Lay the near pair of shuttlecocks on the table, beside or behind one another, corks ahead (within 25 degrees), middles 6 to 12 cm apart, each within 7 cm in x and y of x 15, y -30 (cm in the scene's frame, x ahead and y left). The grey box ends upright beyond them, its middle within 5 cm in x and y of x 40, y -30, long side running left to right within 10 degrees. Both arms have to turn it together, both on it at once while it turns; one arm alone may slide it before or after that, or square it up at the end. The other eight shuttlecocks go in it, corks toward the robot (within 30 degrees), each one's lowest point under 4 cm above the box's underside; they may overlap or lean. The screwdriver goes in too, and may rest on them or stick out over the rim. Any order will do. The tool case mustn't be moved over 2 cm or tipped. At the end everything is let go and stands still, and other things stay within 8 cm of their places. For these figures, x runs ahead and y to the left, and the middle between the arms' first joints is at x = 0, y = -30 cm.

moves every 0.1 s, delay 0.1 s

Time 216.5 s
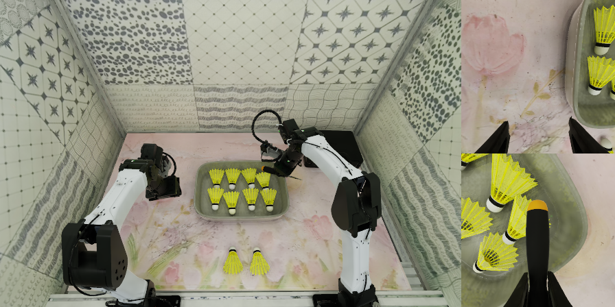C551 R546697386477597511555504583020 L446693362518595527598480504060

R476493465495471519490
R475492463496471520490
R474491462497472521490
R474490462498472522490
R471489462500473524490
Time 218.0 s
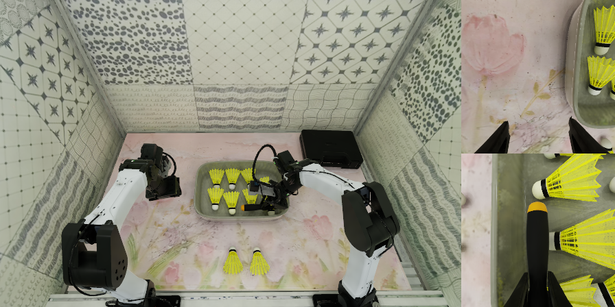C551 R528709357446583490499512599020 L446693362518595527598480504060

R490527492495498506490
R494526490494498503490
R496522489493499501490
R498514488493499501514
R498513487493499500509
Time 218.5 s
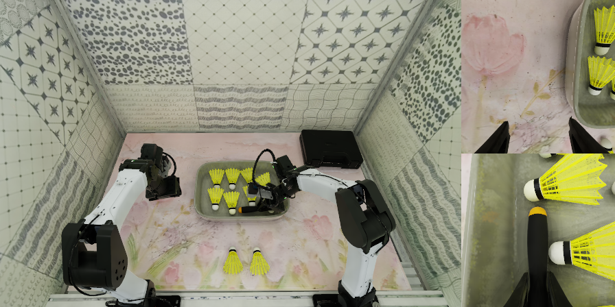C551 R526714359442581491498510600022 L446693362518595527598480504060

R499513486492499500506
R499510486493499500500
R498509486493499501500
R498509486493499501500
R498508486493499501500
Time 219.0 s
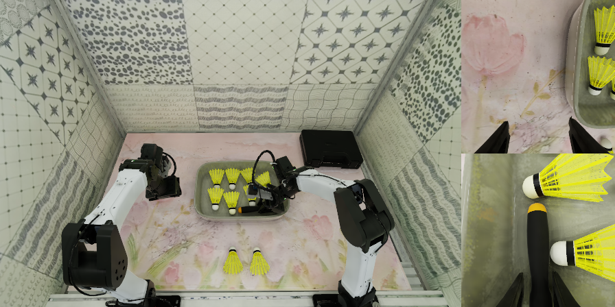C551 R526716358442581491498510599029 L446693362518595527598480504060

R508492489493499501500
R517478491492499501500
R527460494493498501500
R534443498495498502500
R536434494496497503519
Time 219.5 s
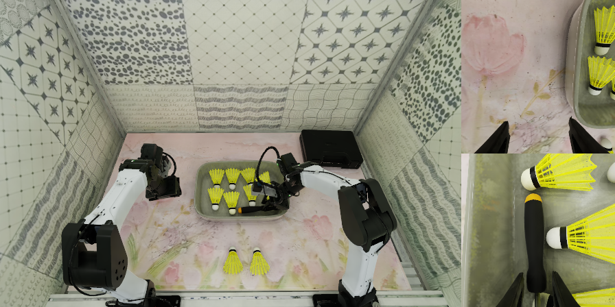C551 R533709362444582491500511599029 L446693362518595527598480504060

R536433486494496503519
R535436478492496503523
R534438474490496503513
R521456472490496504507
R508473473490496504500
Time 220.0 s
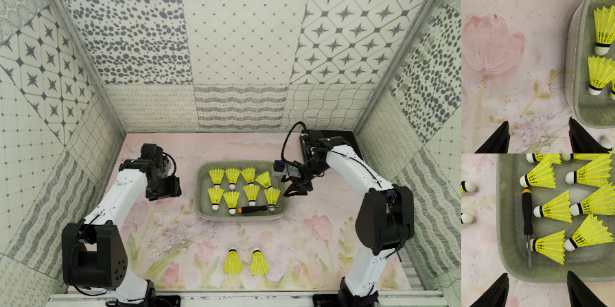C551 R549685365444583494501508600059 L446693362518595527598480504060

R497488473490496505500
R494492479492497505500
R493492484494498505500
R493492486494498505500
R492492486494498506500
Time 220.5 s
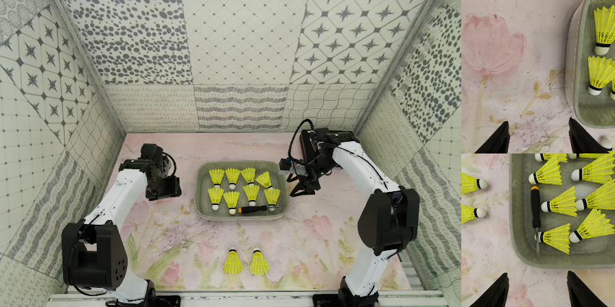C551 R551684362445583490499512599060 L446693362518595527598480504060

R493492487495498506500
R492492487495498506500
R492492487495499506500
R492492487495499506500
R492492487495499505500
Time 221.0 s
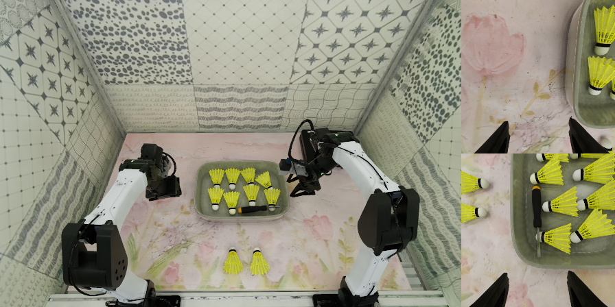C551 R551684362445583489499512599060 L446693362518595527598480504060

R492492487495499506500
R492492487495499506500
R492492488494499506500
R491492487494499506500
R492492487495499506500
R492492488495499506500
R492492488495499506500
R491492487495499506500
R491492488495499506500
R492492487495499506500
R492492488495499506500
R492492488495499506500
R491492488495499506500
R489496495493505501500
R486501502490511497500
R485504509489517493500
R485509512488521491500
R489513512488524490500
R491514511488525489500
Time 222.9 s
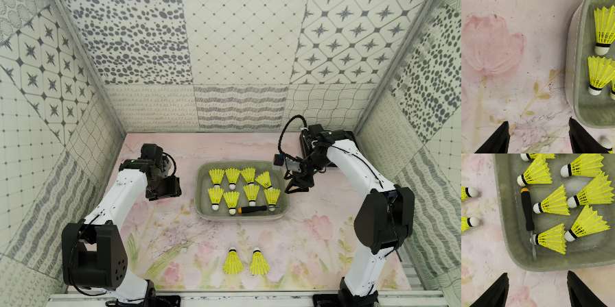C551 R547685366452587494517516597060 L446693362518595527598480504060

R492513512489525489494
R491512512490526489494
R492513511491526490492
R492514510492527490495
R492514511493527490495
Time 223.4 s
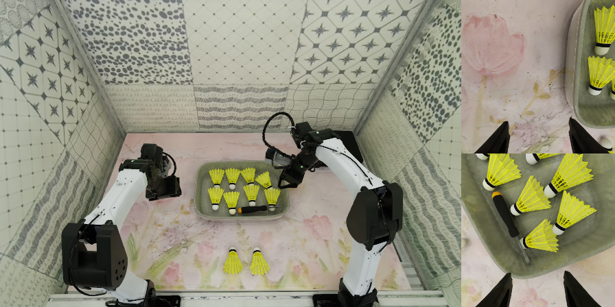C551 R545689372465594501547517587050 L446693362518595527598480504060

R492514512494527490500
R492515512494527491500
R493515512495527491500
R493516512496527491500
R493516510497525492500
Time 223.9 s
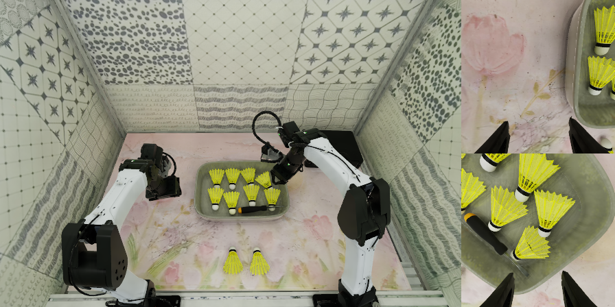C551 R544693378479597508573510567048 L446693362518595527598480504060

R494514507498520494500
R495514505498516496500
R495513504498513497500
R494513504498512497500
R493513503498510498500
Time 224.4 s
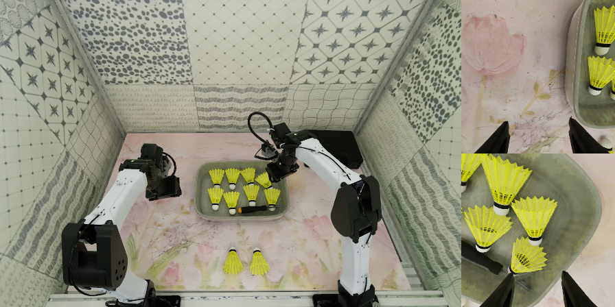C551 R543696381488598513586504551048 L446693362518595527598480504060

R492513502498510498500
R493512502498509498500
R494511500498506499500
R494509499498503499500
R495507497497501500500
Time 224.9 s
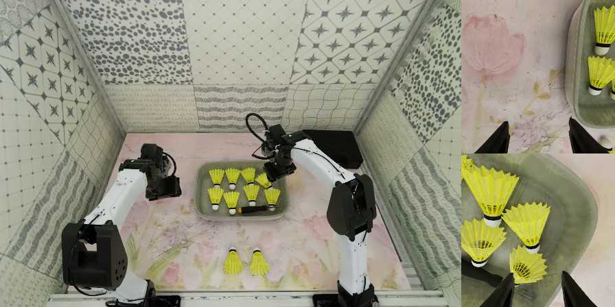C551 R542698383492598515590501543048 L446693362518595527598480504060

R495507495497501500500
R494507495496500500500
R495507495496500500500
R494507495496500501500
R495508494496499500500
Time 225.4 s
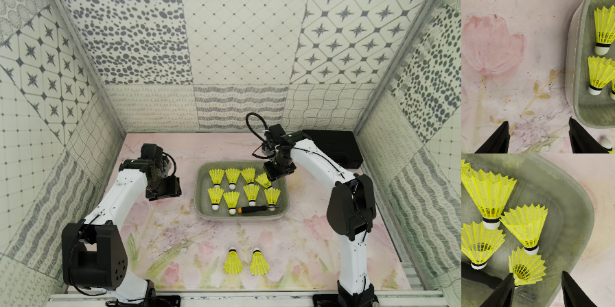C551 R542698383492598516591500542048 L446693362518595527598480504060

R495508494496499500500
R495508494496499500500
R495508494496499500500
R495508494496499500500
R495507494496499500500
R496505495497500501500
R498501497
R499499498
R499499498
